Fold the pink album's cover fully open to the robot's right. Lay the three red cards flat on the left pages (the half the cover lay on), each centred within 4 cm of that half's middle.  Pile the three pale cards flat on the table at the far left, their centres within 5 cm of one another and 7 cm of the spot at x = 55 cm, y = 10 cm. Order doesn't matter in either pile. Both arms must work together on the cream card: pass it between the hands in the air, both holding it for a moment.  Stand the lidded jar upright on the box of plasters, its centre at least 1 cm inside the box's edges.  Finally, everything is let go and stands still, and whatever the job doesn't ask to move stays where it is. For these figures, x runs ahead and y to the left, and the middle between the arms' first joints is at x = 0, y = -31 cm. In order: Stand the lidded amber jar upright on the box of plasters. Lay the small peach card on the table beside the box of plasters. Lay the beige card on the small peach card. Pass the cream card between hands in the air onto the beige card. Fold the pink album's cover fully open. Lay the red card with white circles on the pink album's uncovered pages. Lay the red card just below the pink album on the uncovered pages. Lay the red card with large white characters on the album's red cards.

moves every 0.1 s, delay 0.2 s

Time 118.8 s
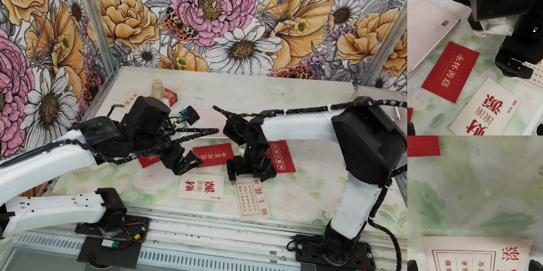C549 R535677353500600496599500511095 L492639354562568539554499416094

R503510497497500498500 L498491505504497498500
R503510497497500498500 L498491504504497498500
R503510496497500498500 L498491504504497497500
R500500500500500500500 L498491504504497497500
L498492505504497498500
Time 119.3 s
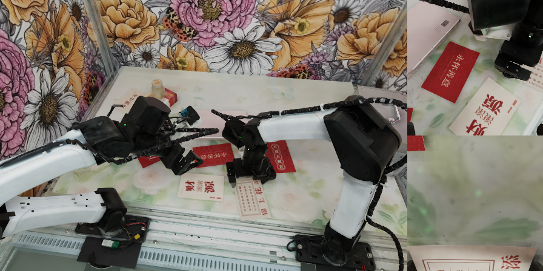C549 R536679352502600494599498511095 L492639354562568539554499416094

L498491505504497498500
L498491504504497497500
R500501500500500500489 L498491504504497497500
R500501500500500500489 L498491504504497497500
R500502500500500500494 L498491505504497497500
R500502500500500500495 L498492504504497498500
R500502500500500500495 L498492504504497498500
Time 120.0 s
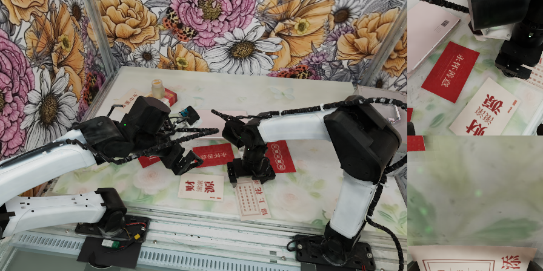C549 R536679352502600494599498511090 L492639354562568539554499416094

R501502499500500500495 L499493504503497498500
R500502500500500500505 L498493505503497498500
R500502500 L498493505503497498500
R501502499 L499493504503497498500
R500502500 L499493504503497498500
R500502500 L499493504503497498500
R501502499 L498493504503497498500
R501502499 L498493504503497498500
R500502499 L498493504503497498500
R501502500 L499493504503497498500
R501502499 L499493504503497498500
R500502499 L499494504503497498500
R501502500 L499495504503498498500
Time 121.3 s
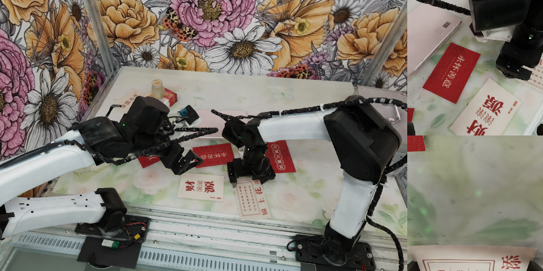C549 R536679353502600494599498511090 L492639354562567540555499416094

R501502500 L499495503503498498500
R500502499 L500495503502498498500
R501502499 L500496503
R501502500 L500496503
R501502499 L500496503
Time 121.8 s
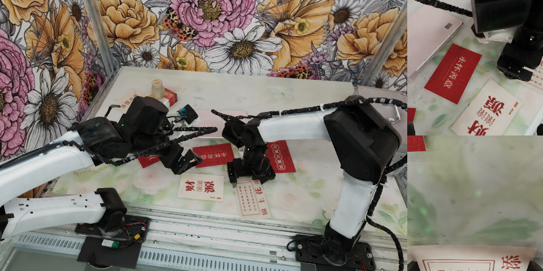C549 R536679353502600494599498511090 L491638354562567541556499417094

R501502499 L500496503
R501502499 L500496503
R501502499 L500496503
R500502500 L500496503
R501502500 L500496503
R501502499 L501496502
R500494500 L501496502
R499485501 L500496503
R498468503500502500500 L500496503
R497450504500503500500 L500496503
R495439511501515501500 L501496502
R497437514501526500500 L501496502
R499449515499536499500 L501496503
R502462515497541498500 L500496503
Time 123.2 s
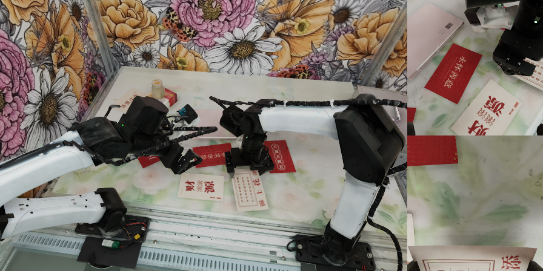C549 R531665357500600497600500504090 L491638355562567541556499417094

R503475515496544497500 L500496503
R502484516495545497500 L501496502
R501488518495545498500 L507496506
R500487520496545499500 L513496511
R499487521496541500500 L522498518
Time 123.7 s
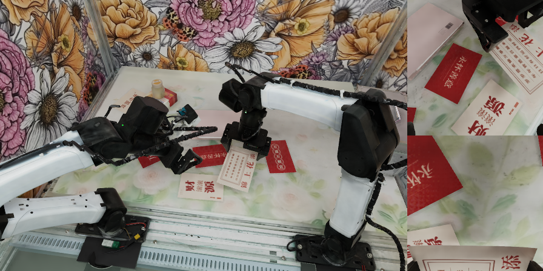C549 R529654365498600497590500457090 L492638355562567541556499417094

R498488521496538500500 L530498523503499498500
R498491521496531500500 L531497523504499497500
R498493521496526500500 L530493522505499495500
R498496517496518500500 L524488518506499493500
R499497513496511500500 L519488515506499493500
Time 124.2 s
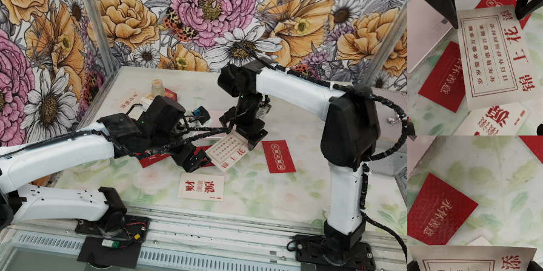C549 R527651377496600499565501424090 L499645360559571539556499417094

R501498505496507499500 L513487511506499494500
R502498500496504499500 L509488508505499495500
R503498497496504500500 L506491506504499496500
R503497498497503500500 L505493504503499497500
R502497498497503500500 L504494504502499498500
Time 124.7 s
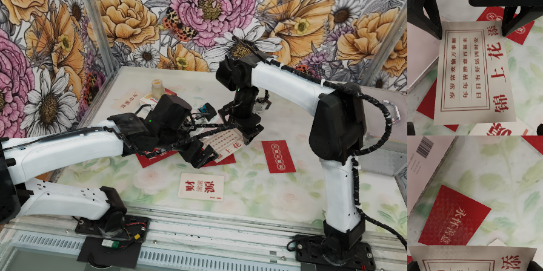C549 R526651380497600498560500420090 L503644363562567541556499417094

R502498499497503500500 L503495503
R502497499497503500500 L503495503
R502498499498503500500 L503495503
R502498499498503500500 L503495503
R502498499498503500500 L503495503
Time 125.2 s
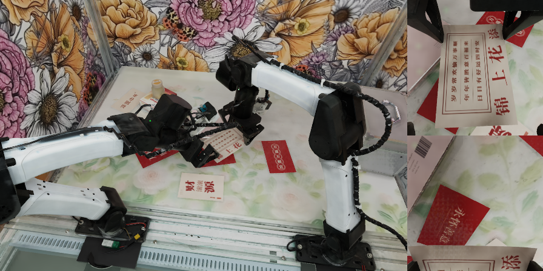C549 R526650380497600497560500420090 L503644363562567541556499417094

R502498499498503500500 L503495503
R502498499497503500500 L503495503
R502498499498503500500 L503495503
R502498499498503500500 L502495502
R502499499498503500500 L502496501
R502498499498503500500 L501496501
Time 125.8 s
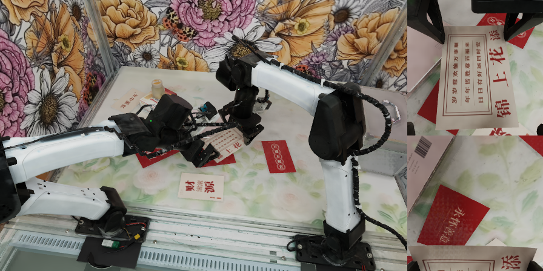C549 R526650380497600497560500420090 L504644364562566542557500418094

R502499499498503500500 L501496501
R502498499498503500500 L501496501
R502498499498503500500 L501496501
R502498499498503500500 L501496501
R502498499498503500500 L501496501
R502498499498503500500 L501496501
R502498499498503500500 L501496501
L501497501
hold
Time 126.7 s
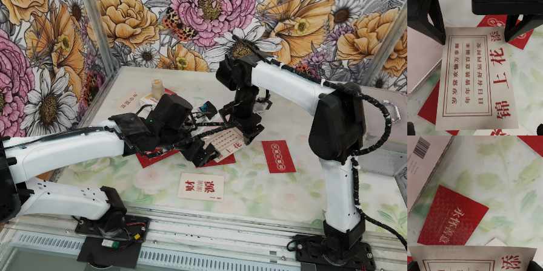C549 R526650380497600497558499419090 L504643364562566543557500418094

hold
hold
hold
hold
hold
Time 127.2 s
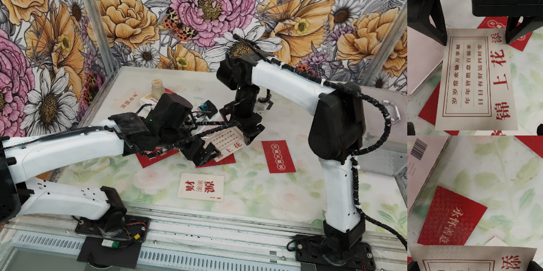C549 R526650380497600496557498418090 L504643364562566543557500418094

hold
L504504503501500499500
L508508505501499498500
L507509505
L505513503501499498500
L502516501
L502519500
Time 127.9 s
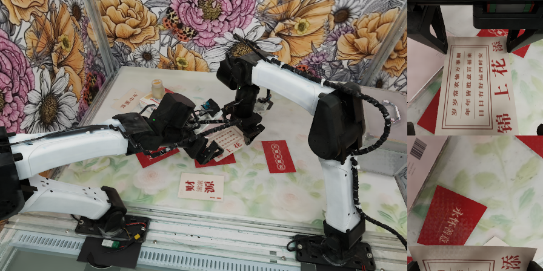C549 R526650380497600495557498418090 L507642366564563544557500418094

L502518500
L501516499
L500516498
L499517498
L498518498
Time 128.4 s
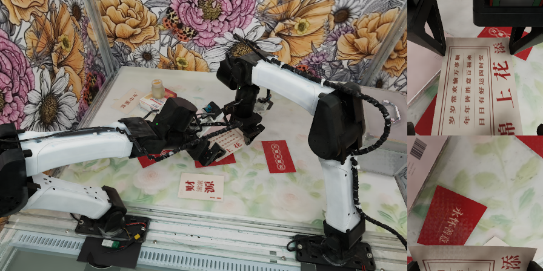C549 R526650380497600495557498418090 L508645367565561545557500418094

L497516497
L497513497
L497511497
L497512497
L496512496
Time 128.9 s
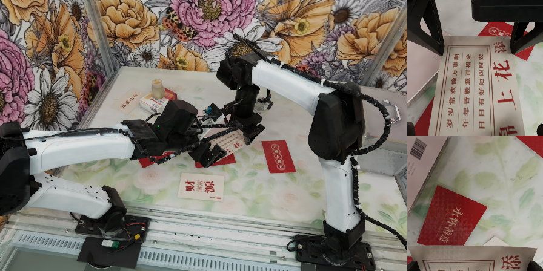C549 R526650380497600495557498418090 L509647367565561545557500418094

L496513496
L496513496
L496513496
L496513496
L496513496
L496511497
L497508497
L497508497
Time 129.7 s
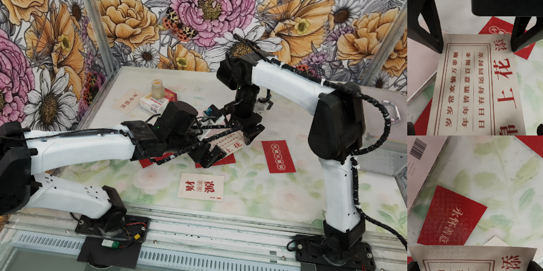C549 R526650380497600495557498418090 L509648367565561545557500418094

L497508497
L497508497
L497508498
L497507498
L498504499
L499503499
L499503499
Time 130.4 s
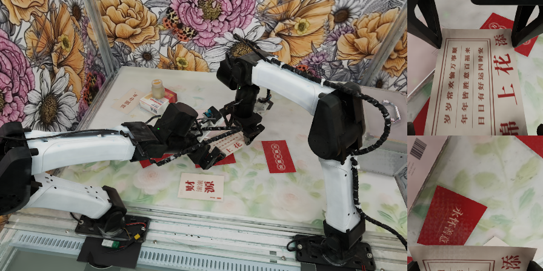C549 R526650380497600495557498418090 L508649366564562545557500418094

L499503499
L499503499
L499503499
L499502500
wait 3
L499505500
L500508500499500502500
L500510500498500503500
L500506501
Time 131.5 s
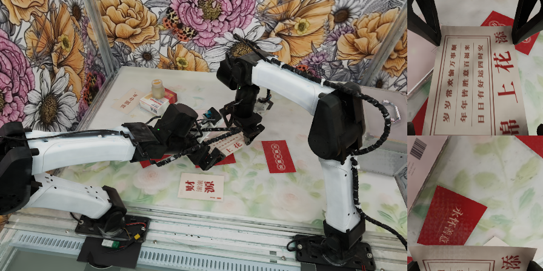C549 R526650380497600495557498418090 L508651366563563544557500418094

L500504501
L500504501499500501500
L501506501498500502500
L501506500
L501502500
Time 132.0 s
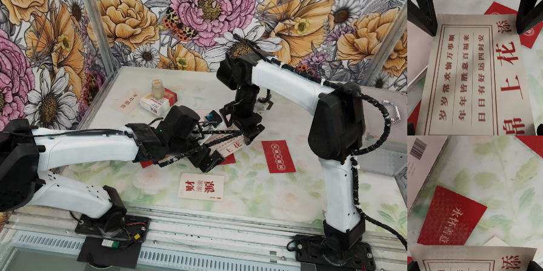C549 R526650380497600495557498418090 L508654366561566543557500418094

L501498500
L500497501
L500497500
L501497500
L501498500
L500497501
L500497501
L501497500
L501497499
L501497500
L501497500
L500497500
L500497500
L500497501
L501497500
L501497500
L501497500
L500497501
L500497500
L501497500
L501497500
L500497500
L500497500
L501498500500500499489
L501498500500500499489
L500498501500500499494
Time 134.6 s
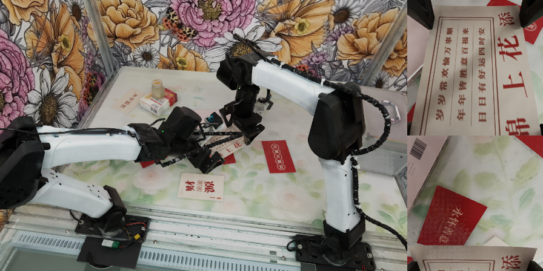C549 R526650380497600495557498418090 L508655366561567542557500418090

L500498501500500499495
L500497500500500499495
L501498499500501499495
L501498500500500499505
L501497500
L501498500
L500497500
L500497500
L500498501
L500498501
L500497501
L501498500
L501498500
L501498500
L500497501
L500498501
L500498500
L501498500
L501498500
L500498501
L500498501
L500498501
L501497500
L501497500
R500500500500500500514 L501498500
R500500500500500500506 L500498501
R505495505500500500505 L500498501
R511490510 L500498500
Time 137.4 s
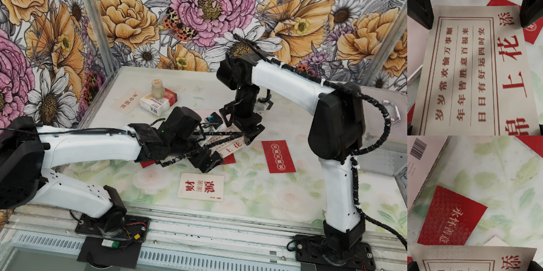C549 R526650380497600495557498418094 L508655366561567542558499418089

R518483516501494502500 L494497495
R522480516501487503500 L486496490
R512486508503475506500 L477489500500499501500
R498493499505466508500 L471482513500497502500
R486500491508459510500 L470477535499495505500
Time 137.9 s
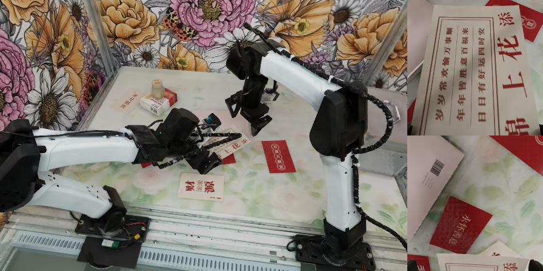C549 R533644387494600499562503421095 L505654365561566543558499419089

R478497490512456513500 L475472548498495505500
R473491491516455515500 L479469555498497504500
R469490489517454516500 L479471558499498503500
R465495481516452515500 L477466564502498500500
R467497484518454515500 L475470558501500501500
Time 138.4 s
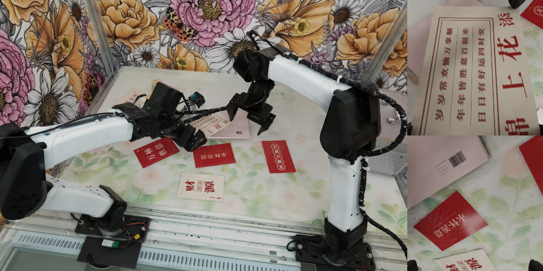C549 R531647384485599503589515458095 L492647386549572549570501429089

R469496487520455516500 L469480552499500501500
R470494488522456516500 L466485549498501501500
R470493486524456516500 L461488546498501500500
R469494484525456516500 L459488545498501499500
R470494483525457516500 L456491542499501499500
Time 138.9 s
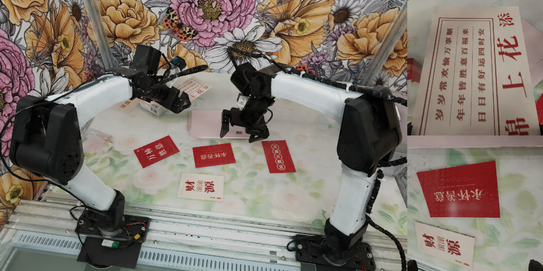C549 R524652375471596505595529510095 L476639413542572555577503437089

R471494483526457516500 L454493540499501498500
R472494482527458517500 L451498536499501498500
R473495480528458517500 L448500534500500497500
R474495478529458517500 L447504530500501497500
R475495478530458517500 L446507528501501497500
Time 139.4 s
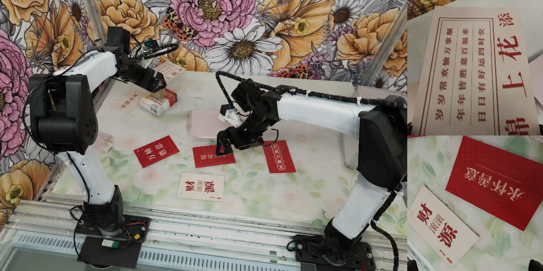C549 R520657365456590507574531559095 L453638432537572559583503444089

R476496477531459518500 L446512525501501496500
R478496477531460518500 L445517523502501496500
R479498478529463517500 L447524519503501496500
R480498479528466517500 L449529518504501497500
R482503485524473516500 L461538515505502497500
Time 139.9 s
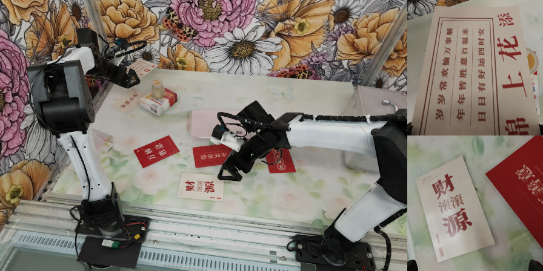C549 R518664355443582507536518592095 L426647443534572561587500451089

R484507488519479514500 L472545513506503498500
R484505495514485513500 L489547507506505498500
R485503498511490511500 L500550501505505498500
R486499499507492509500 L505542499504505498500
R488495498505494508500 L505534499505504498500
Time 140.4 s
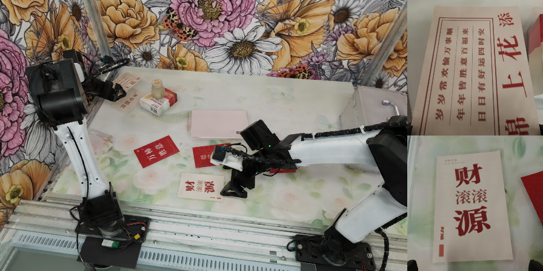C549 R517671351435576507515503599095 L414668445533571562589499453089

R489492498504495507500 L504522501505504499500
R490492496503495507500 L504515500505504498500
R491493495503495506500 L503508501504504498500
R492494495502495506500 L504504500503504498500
R493494494502495505500 L504503500502503497500
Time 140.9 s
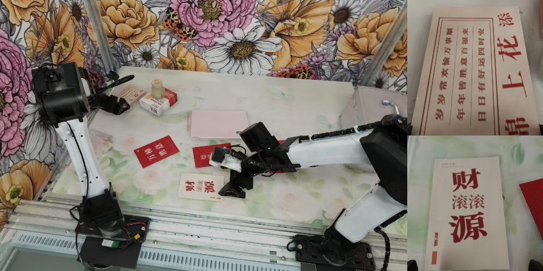C549 R516672351433574509514501599095 L415678444533570563588501453089

R493495494502496505500 L504503498501503497500
R493495494502496505500 L504504497500503497500
R493495494501496505500 L504504497500503497500
R493494495501496505500 L504504497500503497500
R493494495501496505500 L504504497499503496500
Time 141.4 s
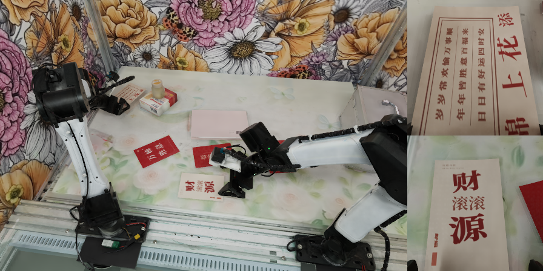C549 R515672351433574509513500599095 L414678445533569565588503453089

R493495495501496505500 L505504496499503496500
R493494495501496505500 L505504496499503496500
R493494495501496505500 L505504497499503496500
R493494495501496505500 L505504496499503496500
R493494495501496505500 L505504496499503496500
R493494495501496505500 L505504496499503496500
R494495495501496504500 L505504496499503496500
R496497496501497503500 L505504496499503496500
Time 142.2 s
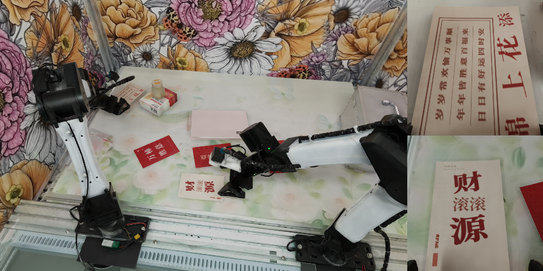C549 R515671351432573508512501599095 L414678445532569565588503453089

R498498497501498502500 L503504497499503497500
R499498498 L502504497499502498500
R499498499 L501503498
R499498499
R499498499
